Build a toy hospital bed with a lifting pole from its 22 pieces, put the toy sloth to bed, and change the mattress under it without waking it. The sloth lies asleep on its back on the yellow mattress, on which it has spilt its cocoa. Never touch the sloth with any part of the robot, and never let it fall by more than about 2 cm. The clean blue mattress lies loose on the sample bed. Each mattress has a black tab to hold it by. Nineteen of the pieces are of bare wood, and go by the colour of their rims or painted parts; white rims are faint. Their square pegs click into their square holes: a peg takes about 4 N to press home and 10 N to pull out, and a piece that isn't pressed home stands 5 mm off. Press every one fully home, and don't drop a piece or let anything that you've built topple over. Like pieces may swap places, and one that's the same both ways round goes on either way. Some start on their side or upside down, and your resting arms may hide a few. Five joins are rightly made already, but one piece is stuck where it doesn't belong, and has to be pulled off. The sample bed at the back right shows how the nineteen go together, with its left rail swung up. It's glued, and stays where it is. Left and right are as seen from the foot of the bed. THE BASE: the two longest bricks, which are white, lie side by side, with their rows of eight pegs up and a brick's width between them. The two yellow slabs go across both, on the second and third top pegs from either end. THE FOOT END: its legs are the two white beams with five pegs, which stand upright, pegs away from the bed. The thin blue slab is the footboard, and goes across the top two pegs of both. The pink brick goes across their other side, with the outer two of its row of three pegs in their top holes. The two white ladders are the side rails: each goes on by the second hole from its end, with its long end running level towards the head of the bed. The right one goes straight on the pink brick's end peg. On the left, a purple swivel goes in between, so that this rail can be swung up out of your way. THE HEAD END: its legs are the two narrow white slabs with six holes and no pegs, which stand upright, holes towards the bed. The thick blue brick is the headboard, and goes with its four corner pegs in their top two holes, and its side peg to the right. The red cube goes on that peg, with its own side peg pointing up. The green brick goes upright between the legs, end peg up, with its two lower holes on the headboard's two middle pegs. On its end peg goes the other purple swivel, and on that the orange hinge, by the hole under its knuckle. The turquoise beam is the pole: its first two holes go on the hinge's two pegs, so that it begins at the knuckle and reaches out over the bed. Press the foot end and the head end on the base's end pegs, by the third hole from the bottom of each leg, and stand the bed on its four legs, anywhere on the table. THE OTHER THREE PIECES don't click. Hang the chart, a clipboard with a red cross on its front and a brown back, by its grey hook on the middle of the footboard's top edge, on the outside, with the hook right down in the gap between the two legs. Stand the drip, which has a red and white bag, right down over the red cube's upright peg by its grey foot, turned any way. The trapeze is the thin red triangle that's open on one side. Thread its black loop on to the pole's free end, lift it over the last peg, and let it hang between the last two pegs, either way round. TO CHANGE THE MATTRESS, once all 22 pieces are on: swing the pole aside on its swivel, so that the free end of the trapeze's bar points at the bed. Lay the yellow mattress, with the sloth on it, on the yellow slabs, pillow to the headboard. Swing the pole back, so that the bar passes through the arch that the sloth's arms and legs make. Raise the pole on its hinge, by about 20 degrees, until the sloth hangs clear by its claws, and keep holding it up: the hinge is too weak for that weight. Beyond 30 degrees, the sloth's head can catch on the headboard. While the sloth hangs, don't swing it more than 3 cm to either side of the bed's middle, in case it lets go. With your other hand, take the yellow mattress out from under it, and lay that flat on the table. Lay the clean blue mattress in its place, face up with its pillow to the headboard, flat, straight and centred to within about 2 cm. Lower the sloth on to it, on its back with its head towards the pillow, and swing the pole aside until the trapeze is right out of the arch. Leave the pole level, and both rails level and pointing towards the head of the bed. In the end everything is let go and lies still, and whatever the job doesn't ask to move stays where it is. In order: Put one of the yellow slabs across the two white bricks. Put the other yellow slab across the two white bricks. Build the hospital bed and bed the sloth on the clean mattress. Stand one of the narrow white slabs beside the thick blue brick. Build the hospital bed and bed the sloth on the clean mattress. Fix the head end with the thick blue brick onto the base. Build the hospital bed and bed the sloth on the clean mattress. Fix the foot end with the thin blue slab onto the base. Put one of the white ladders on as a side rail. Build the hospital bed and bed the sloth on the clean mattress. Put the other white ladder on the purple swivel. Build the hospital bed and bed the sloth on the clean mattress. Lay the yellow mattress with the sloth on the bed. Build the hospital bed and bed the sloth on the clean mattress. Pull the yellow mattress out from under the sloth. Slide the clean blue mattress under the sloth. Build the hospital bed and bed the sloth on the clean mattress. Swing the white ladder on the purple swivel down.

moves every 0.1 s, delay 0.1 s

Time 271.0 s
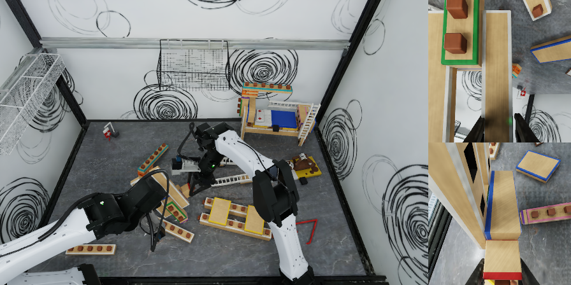C550 R481690356448576461474529592031 L451676346500571570413535465032

R501497500 L500498501
R501497500 L500498501
R501497500 L501498501
R501498500 L500498501
L500498501
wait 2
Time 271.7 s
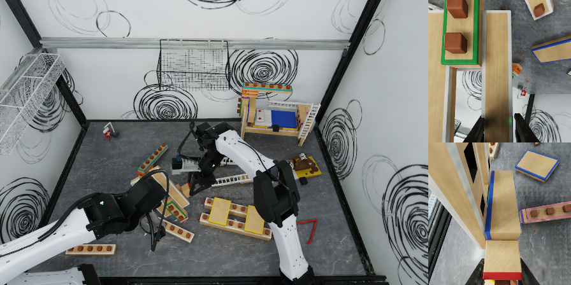C550 R481690357448577462474528592031 L451676347501571570413535465032

hold
R500499500500500500532
R500499499500500500532
R500499500500500500527
L496504497497500504490
R500498502 L494507495496500505490
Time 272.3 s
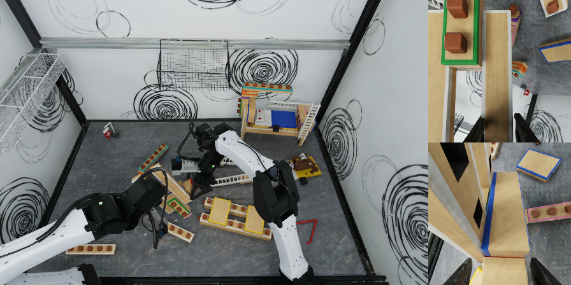C550 R481690356448577462474529592062 L453674348504568573415541466032

R500498502 L494507495496500505490
R500498502 L494507495496500505490
R500498502 L493507495496500505490
R500498502 L493507495496499505490
R500498502 L493507495496500505490
R500498502 L494507495496500505490
R500498502 L493507495496499505490
R500498501 L494507495496500505490
R500498502 L493507495496499505490
R500498501 L493507495496499505490
R500498501 L493507495496500505490
R500498501 L493507496496500505490
R500498502 L493507495496500505490
R500498501 L494507495496500505490
R500498501 L494507495496500505490
R500498502 L494507495496500505490
R500498501 L494507495496500505490
R500498501 L494507495496500505490
R500498501 L494507495496500505490
R500498501 L493507495496500505490
R500498502 L494507496496500505490
R500498501 L495506497497500504490
R500498501 L497505497497500504490
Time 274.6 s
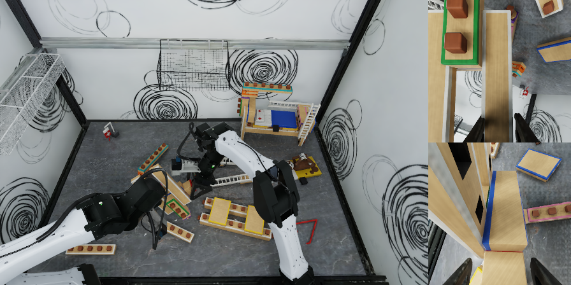C550 R481690356448577462474529592062 L452674347503569572414539466032

R500498502 L497504497497500503490
R500498501 L497504497497500503490
R500498501 L497505498498500503490
R500498501 L498505498498500503490
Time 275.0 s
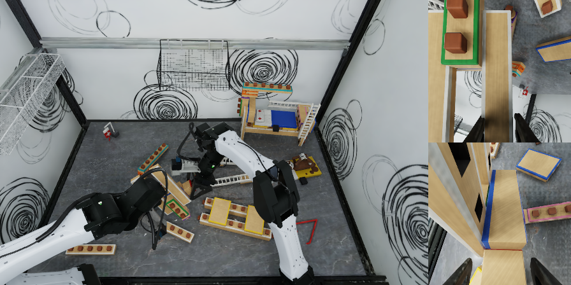C550 R481690356448577462474529592062 L452674347503569572414539466032

R500498501 L498505498498500503490
R503495500499500500500 L497505498498500503490
R506491500498499500500 L497505498498500503490
R509484501 L497505498498500503490
R510479502497499499500 L497505498498500503490
R511478506497499500500 L497505498498500503490
R511479508497499500500 L497505498498500503490
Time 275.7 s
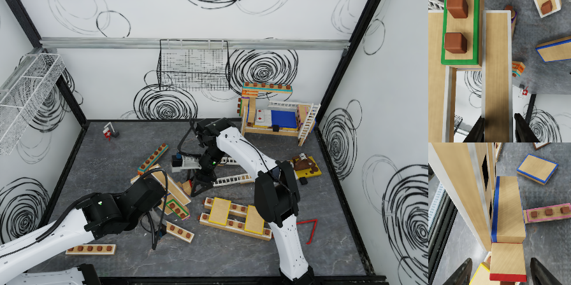C550 R482684357448577463473527593062 L452674347502570572414538466032

R507490508496500502500 L498504499498500502490
R504498507495501504500 L499504499
R507504507496503503500 L500503500
R509505510498504503500
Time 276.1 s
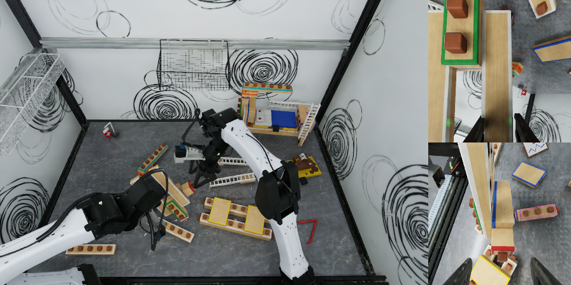C550 R484678360445576465474524594062 L452675347501570571414537465032

R518512511502507499500
R524514511507509496500
R531514509511511493500
R534512511515513491500
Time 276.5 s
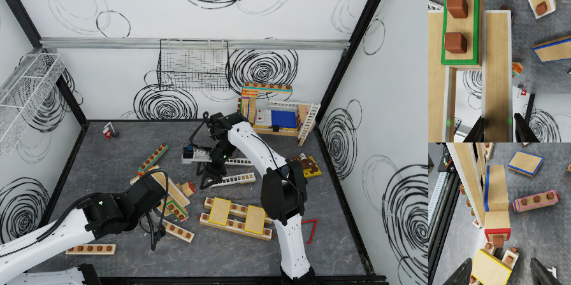C550 R491683362446578468481526595062 L452675347501570571414536465032

R539517510516515489500
R542523510516517488500
R546529507516519487485
R548532506516520487485
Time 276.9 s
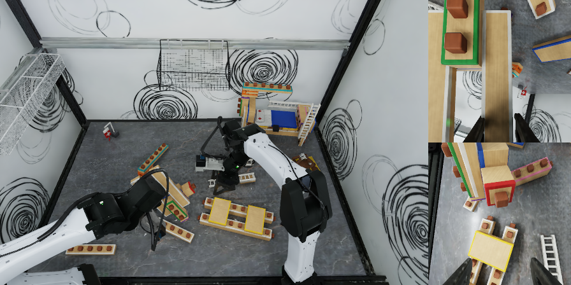C550 R503688359452586484496516599058 L452675347501571571413536465032

R546532501515519488492
R543532499514518489500
R535530498511515491500
R529528499509513493500
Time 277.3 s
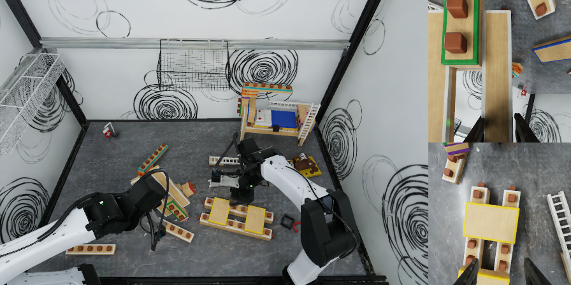C550 R518699353462593500515506599047 L452675347501571571413536465032

R517525503507509496500
R508523505505506497500
R502514508504503499500
R500507510503502500500
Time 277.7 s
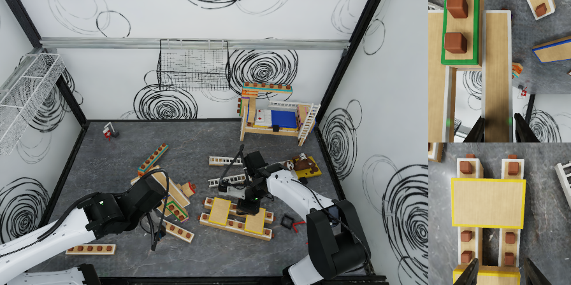C550 R524707350468594506522501597047 L452675347501571571413536465032

R500504508502502500500
R501504506
R501504504
R502504504
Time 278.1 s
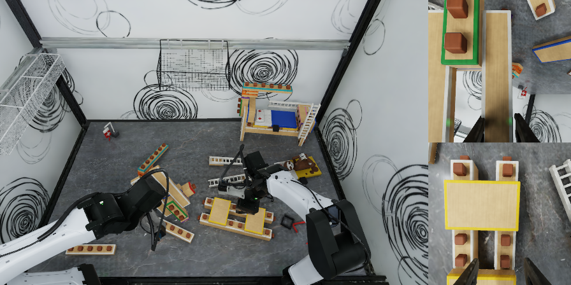C550 R524707352467594509523499597047 L452675347501571571413536465032

R502505504
R502504504
R502505503
R502505503
R502505503
R502505503
R502505503
R502505502
R501504501
R501504500
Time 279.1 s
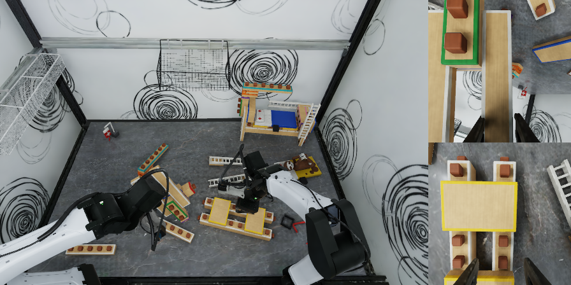C550 R524707352467594509524498597047 L452675347501571571413536465032

hold
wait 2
R498502503500500501500
R496504507501500502500
R496506507
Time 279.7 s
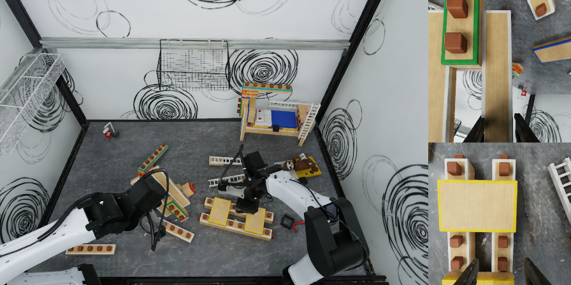C550 R524708353468594509524499597047 L452675347501571571413536465032

R496507507
R495510505
R494513505502501502500
R493515503501501502500
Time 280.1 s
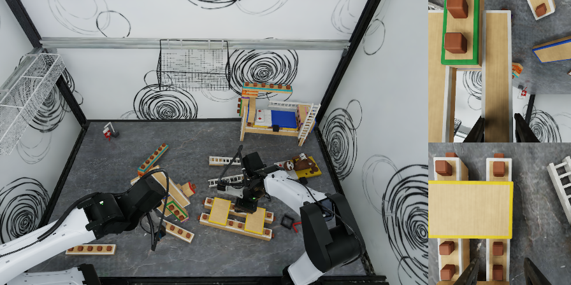C550 R523712354467594510524498597047 L452675347501571571413536465032

R494513503
R494510503
R494506502501499501500
R494506501
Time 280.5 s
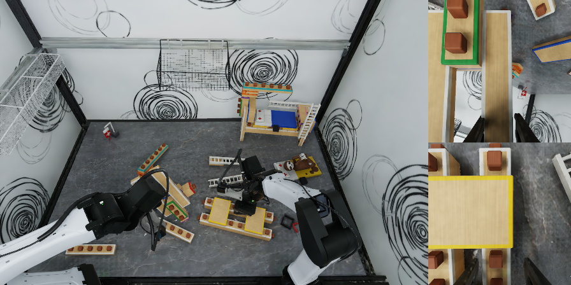C550 R523716355467594510526498597047 L452675347501571571413536465032

R494506500
R495507499
R496507498499499500500
R496507499
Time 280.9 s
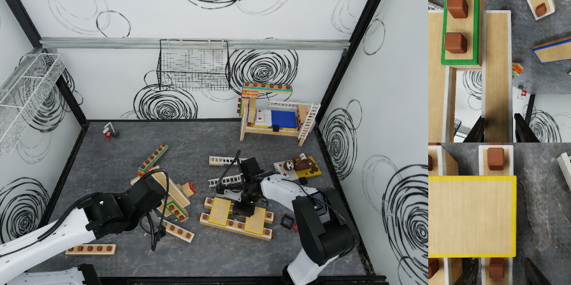C550 R522719355467594510526499597047 L452675347501571571413536465032

R496504499
R496502499
R497500499
R497500499
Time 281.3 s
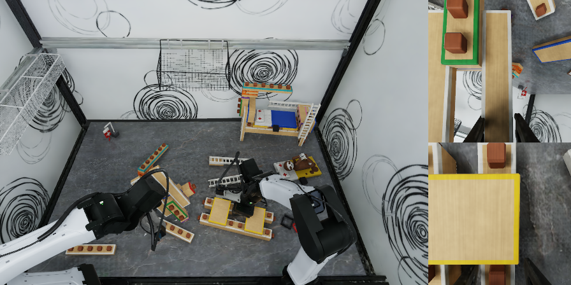C550 R522720355467594510526499597047 L452675347501571571413536465032

R498500499
R498500499
R498500499
R498500499
R498500499
R498500499
R498500499
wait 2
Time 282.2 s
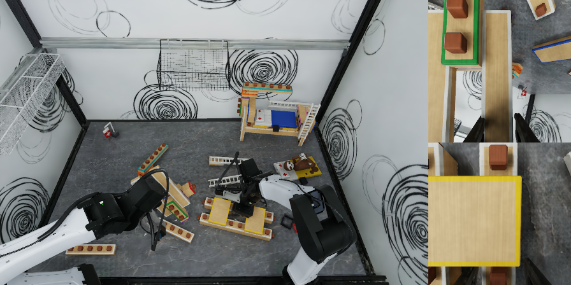C550 R522720354467594509525499597047 L452675347501571571413536465032

R500500500500500500460
R500500500500500500460
R500499501500500500470
R500499501500500500469
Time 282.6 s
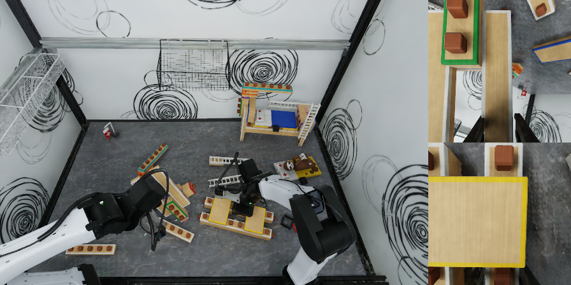C550 R521720354467594509525499597032 L452675347501571571413536465032

R500499501500500500469
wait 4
R501495499499500500490 L498490503503498498490
R502492497498500499490 L497480505505496496490
R502485496 L495465509509494492490
R502477497498500499490 L493450512513491488490
R501468498 L488436513517489484490
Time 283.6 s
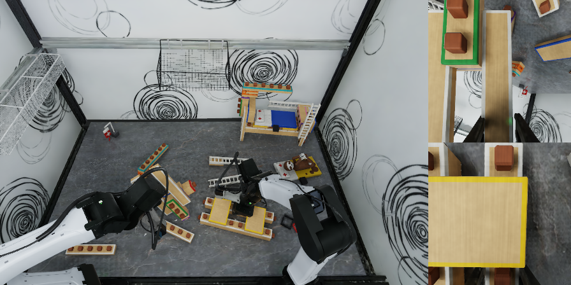C550 R522720354468594508525501597032 L452673348502569572415539465032

R500460499499501501490 L484427512519487482490
R498456504500507503490 L479424509519487481490
R497455507499513504490 L476423507519486480490
R497462509497519504490 L472426503518486480490
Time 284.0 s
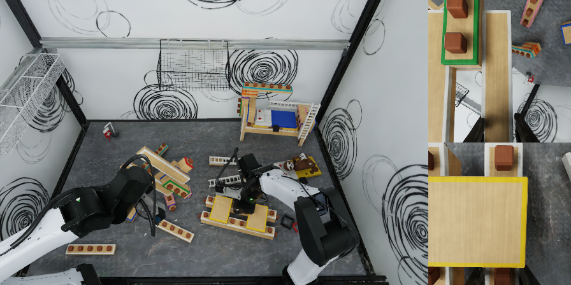C550 R522713353470595504527504596032 L450654351505556582425556466032

R498467509494523504490 L469428500518486480490
R499470510493526504490 L467430497518487479490
R499471510492528505490 L465430494518487478490
R499474511491530505490 L463431491518487475490
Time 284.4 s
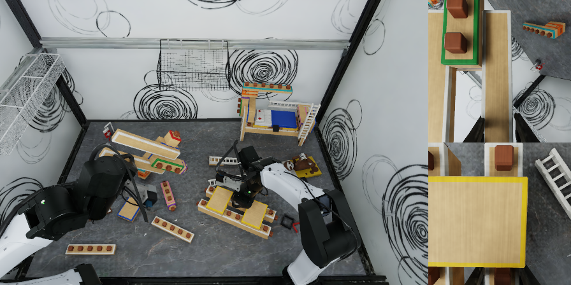C550 R522706355470595505545510589032 L443635351505542591439573470032

R499476511490531505490 L463430489518488472490
R499477511490531505490 L466435488518490468490
R498477511490531505490 L470439487518493465490
R499477511490531505490 L485455492515499463490
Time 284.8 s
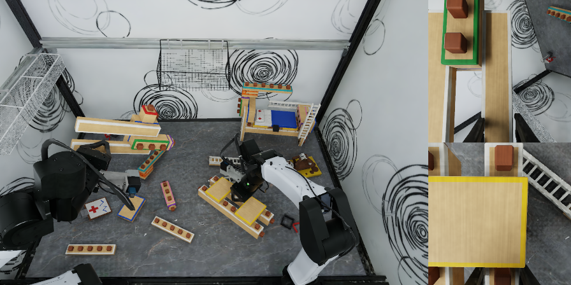C550 R522702358470595505568517571032 L433618349503528596458588476032

R499477511490531505490 L498468497513504461490
R499477511490530505490 L517494506507510464490
R498477511490530505490 L531517513502515468490
R498477511491530505490 L540531517497517472490
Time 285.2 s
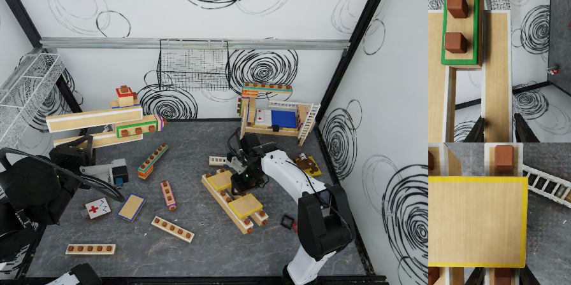C550 R522698361471596504585524547032 L430615348508518598486598483032

R498477510491531505490 L543532517496518472490
R499477509491531505490 L545525515496518469490
R499477510491531505490 L545518514496517466490
R500477511491530506490 L545510512496516465490
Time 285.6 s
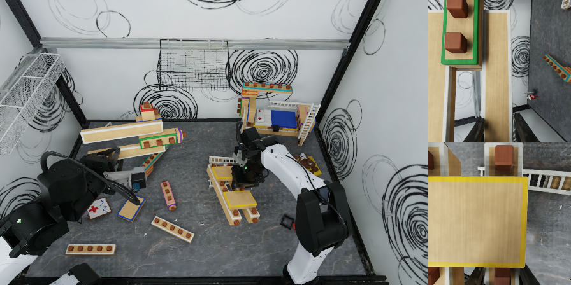C550 R523695364471596503594528519032 L441634354525528593500596471032

R500477511491530506490 L543502510496515464490
R499477510491530506490 L542496508496515464490
R498477509491530506490 L541493507495514464490
R497477508491530506490 L541491504494514465490
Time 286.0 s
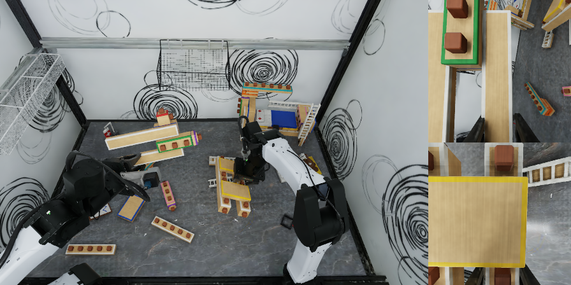C550 R524692367472596502595528489032 L452644357542531585520589458032

R498477508491530506490 L542488503493514466490
R499477509491531506490 L541485501493515466490
R499476509491531506490 L542483499492515467490
R499476508491530506490 L542482496491516467490
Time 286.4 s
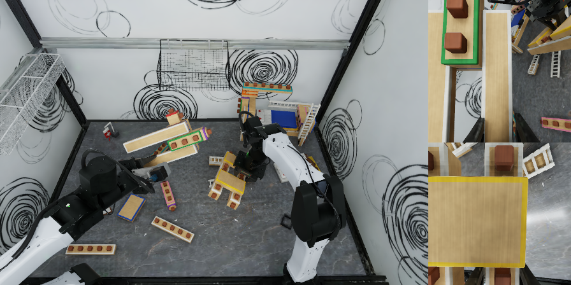C550 R524689369472596501588526460032 L462648359557529577536575445032

R498477508492530506490 L542480495491516468490
R499477507492530506490 L542480492490517469490
R499477507492530505490 L542481490489517470490
R500477508492529505490 L540482488489518472490
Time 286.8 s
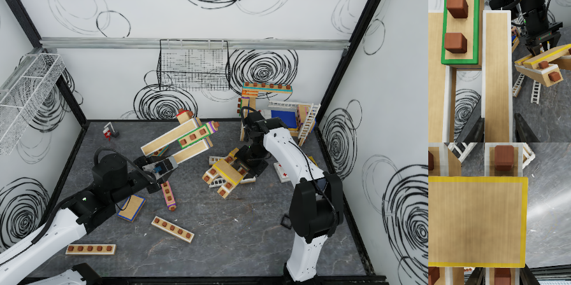C550 R525686371471596501573522435032 L473650360571524566546555430032

R500477508493527505490 L539484487488518473490
R500479507494523505490 L536487488489517476490
R500480506496520505490 L534489488489516479490
R499481506497517505490 L530491489491514482490
